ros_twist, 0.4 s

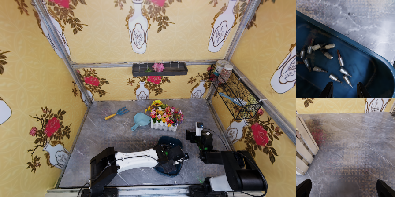R 350 -307 83, 90 1 -43, 0 -100 -3, 93. L 142 -108 85, 19 -30 -93, -97 -18 -13, 34. Camera -104 13 892, 70 0 -71, -2 -100 -2

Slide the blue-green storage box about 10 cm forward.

right_twist: {linear: {x: 0.000, y: 0.000, z: 0.000}, angular: {x: 0.00, y: 0.00, z: 0.00}}
right_gripper: {position: 0.093}
left_twist: {linear: {x: -0.084, y: 0.045, z: 0.030}, angular: {x: 0.42, y: 0.05, z: -0.51}}
left_gripper: {position: 0.034}
